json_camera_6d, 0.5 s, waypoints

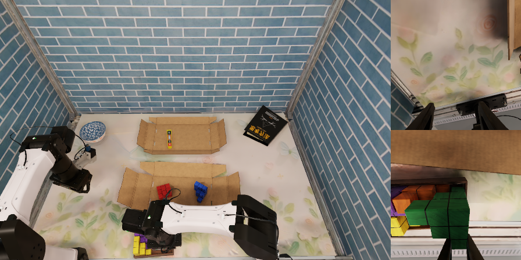R -91 374 757, 2 63 78, 100 -6 2, 17. L -395 196 779, -1 64 77, 95 25 -20, 54. Camera 895, 0 -64 -77
{"right": {"position": [-0.091, 0.374, 0.757], "rotation": [-0.065, -0.773, 0.631, 0.998, -0.065, 0.024], "gripper": 0.017}, "left": {"position": [-0.395, 0.196, 0.779], "rotation": [0.319, -0.725, 0.611, 0.948, 0.250, -0.198], "gripper": 0.054}}

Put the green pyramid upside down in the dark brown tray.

{"right": {"position": [-0.091, 0.382, 0.766], "rotation": [-0.065, -0.773, 0.631, 0.998, -0.064, 0.024], "gripper": 0.011}, "left": {"position": [-0.395, 0.196, 0.779], "rotation": [0.319, -0.725, 0.611, 0.948, 0.250, -0.198], "gripper": 0.055}}
